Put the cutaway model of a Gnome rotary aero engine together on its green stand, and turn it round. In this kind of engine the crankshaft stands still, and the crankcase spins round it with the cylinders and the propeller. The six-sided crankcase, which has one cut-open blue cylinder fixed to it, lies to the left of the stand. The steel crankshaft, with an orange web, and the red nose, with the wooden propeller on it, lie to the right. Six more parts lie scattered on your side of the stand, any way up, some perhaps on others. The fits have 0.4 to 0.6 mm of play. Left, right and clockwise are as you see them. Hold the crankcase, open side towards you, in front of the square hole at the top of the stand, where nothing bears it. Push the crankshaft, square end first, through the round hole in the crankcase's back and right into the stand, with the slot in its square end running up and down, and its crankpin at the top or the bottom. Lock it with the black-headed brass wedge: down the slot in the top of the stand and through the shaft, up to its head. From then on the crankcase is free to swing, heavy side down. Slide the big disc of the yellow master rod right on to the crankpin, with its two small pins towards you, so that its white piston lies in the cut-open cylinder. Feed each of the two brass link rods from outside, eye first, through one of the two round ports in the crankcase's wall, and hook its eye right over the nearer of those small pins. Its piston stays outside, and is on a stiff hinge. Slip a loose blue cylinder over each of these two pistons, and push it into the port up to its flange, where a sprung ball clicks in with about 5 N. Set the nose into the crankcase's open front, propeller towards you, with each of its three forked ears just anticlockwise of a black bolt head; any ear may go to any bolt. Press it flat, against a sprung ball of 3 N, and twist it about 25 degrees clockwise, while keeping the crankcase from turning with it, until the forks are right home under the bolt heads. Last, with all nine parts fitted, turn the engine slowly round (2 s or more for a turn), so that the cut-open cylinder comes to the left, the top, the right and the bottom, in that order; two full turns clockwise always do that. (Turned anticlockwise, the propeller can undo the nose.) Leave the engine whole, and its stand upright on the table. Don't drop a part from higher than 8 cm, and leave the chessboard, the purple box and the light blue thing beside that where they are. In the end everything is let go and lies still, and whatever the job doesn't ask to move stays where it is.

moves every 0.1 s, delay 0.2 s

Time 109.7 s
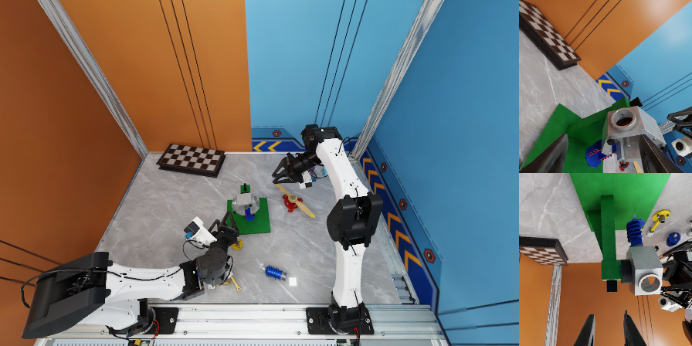C550 R510647363424565494505496400027 L467657332501508600571430505068

R495485499502499508500 L505510490493508527500
R497487499502500506500 L505508490494508526500
R498490500502500504500 L506505491494509525500
R499492500 L506503492494509525500
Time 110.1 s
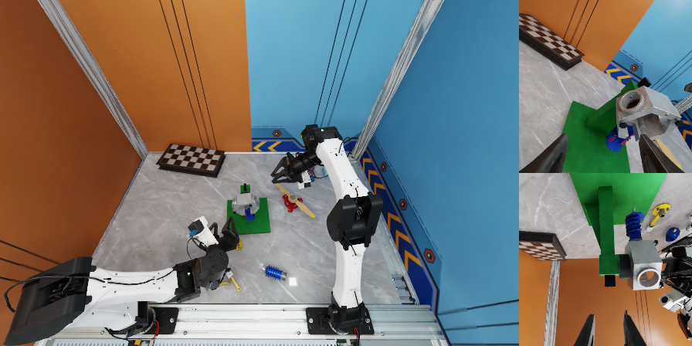C550 R509645362421561493507496400027 L467660329505516599587452503068

R500494500 L506501492494509524500
R501495500 L507501491495509524500
R501496500 L506502491495509524500
R501496500 L506503491495509524500
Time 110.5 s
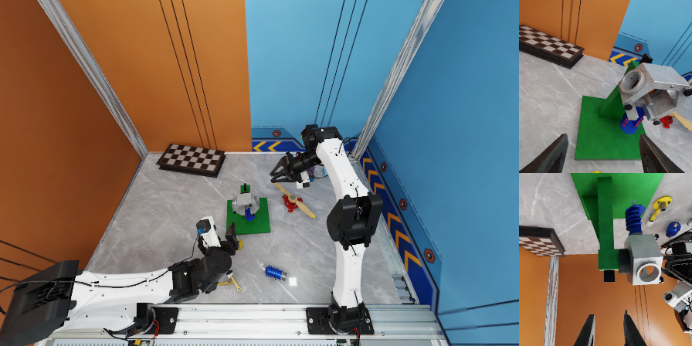C550 R508644362419559492507496400027 L467662327508524597597475498068

R501497500 L505501491495509523500
R501498499 L506500491495509523500
L505499491494509523500
L505499491494509523500
